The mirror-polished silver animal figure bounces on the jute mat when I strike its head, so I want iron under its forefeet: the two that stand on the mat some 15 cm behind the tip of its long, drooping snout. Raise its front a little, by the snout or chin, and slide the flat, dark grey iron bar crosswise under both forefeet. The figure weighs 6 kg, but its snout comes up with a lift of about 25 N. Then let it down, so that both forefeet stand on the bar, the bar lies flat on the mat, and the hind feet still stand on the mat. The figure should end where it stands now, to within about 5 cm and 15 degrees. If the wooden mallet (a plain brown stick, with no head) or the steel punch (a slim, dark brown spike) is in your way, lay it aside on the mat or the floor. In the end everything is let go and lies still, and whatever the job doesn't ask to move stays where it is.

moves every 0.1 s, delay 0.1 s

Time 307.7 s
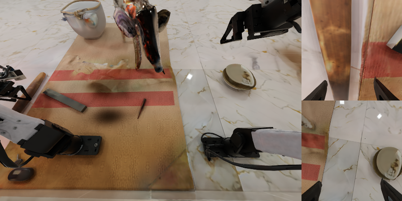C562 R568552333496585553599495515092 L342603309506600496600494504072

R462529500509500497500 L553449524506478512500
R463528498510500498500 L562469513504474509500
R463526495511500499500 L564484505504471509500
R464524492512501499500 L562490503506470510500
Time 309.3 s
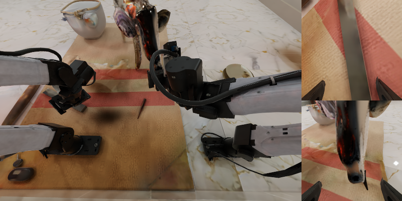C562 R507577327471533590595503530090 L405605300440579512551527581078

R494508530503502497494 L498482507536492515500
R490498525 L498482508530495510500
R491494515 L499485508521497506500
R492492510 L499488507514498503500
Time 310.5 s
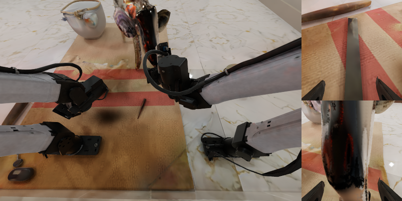C562 R505582337474532591596499528083 L405600302426558534541500591078

L501499501
hold
L501499502
L501499502
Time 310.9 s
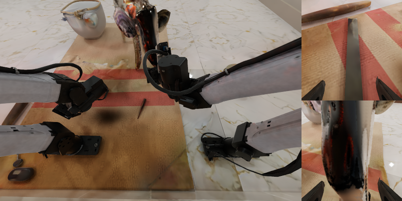C562 R505582338474532591596499528083 L405600302426558534542500591078

L501499502
hold
hold
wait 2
R500501500500500500489 L499506501
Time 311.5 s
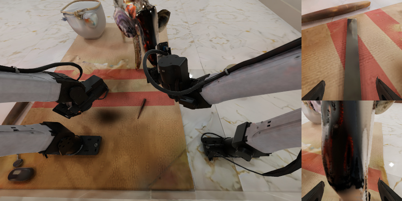C562 R505582338474532591596499528083 L405599302426558534542500591078

R500501500500500500489 L498512501
R500502501500500500483 L495521501
R499502501500500501488 L490528497497501501500
R500502501500500500490 L488528492493501503500
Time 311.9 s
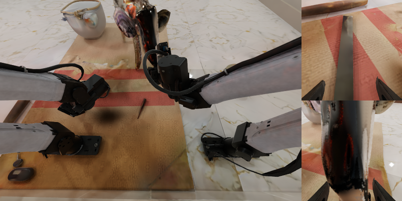C562 R505582338474531591596499528063 L406603305427558537541493591078

R500502500500500500495 L488525490492502504500
L490519491493502504495
L490515489493501503495
L492509490494501503475
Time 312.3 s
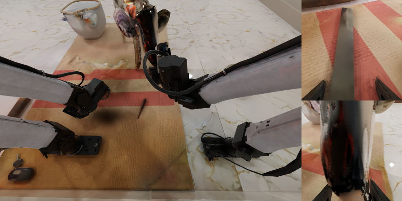C562 R505582338474531591596500528056 L405610306427558536542495591075

L493506490495501502477
L495506490496500501489
L495506490496500501500
L495506491497500501500
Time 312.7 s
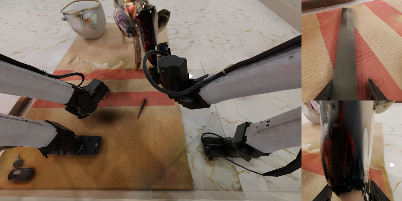C562 R505582338474531591596500528056 L404610306426557536542498591051

L496506491497500500500
R500501500500500500460 L496505491497500500460
R500501500500500500460 L498505493497500499460
R500501500499500500460 L501505497498500498466
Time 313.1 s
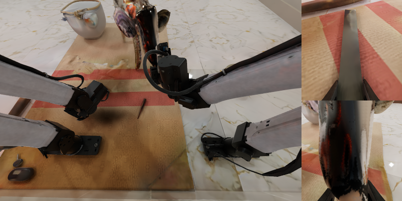C562 R505582338474531592596499527046 L402611304425556535542500591035

R499501499499500500460 L501505497498500498467
R499501499499500500460 L501505497498500498467
L501504497
L501504497
L501504497
L501504497
L501504497
L501504497
L501504497
L501504497
L501504497
L501504497
L501504497
L501504497
L501504497
L493473510505499508490
L484442522513498517490
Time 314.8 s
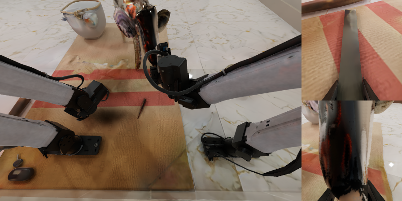C562 R505582338474531592596499527046 L402610304425556535542500591035

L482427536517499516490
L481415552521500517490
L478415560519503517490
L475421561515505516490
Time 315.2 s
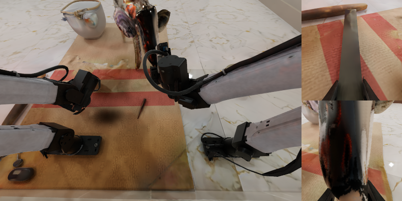C562 R505582338475531592596499527046 L399600312426553540541490590034

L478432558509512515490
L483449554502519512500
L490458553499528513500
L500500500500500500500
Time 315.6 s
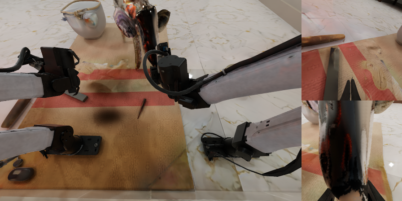C562 R505582338475531592596499527046 L392582331427537557551475582000

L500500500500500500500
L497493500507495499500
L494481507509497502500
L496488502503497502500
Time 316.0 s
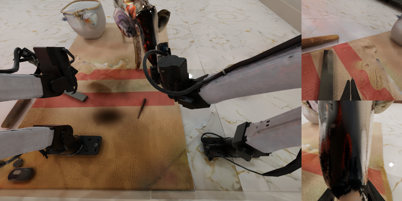C562 R505582338475531592596499527046 L392583333430539560555476580000

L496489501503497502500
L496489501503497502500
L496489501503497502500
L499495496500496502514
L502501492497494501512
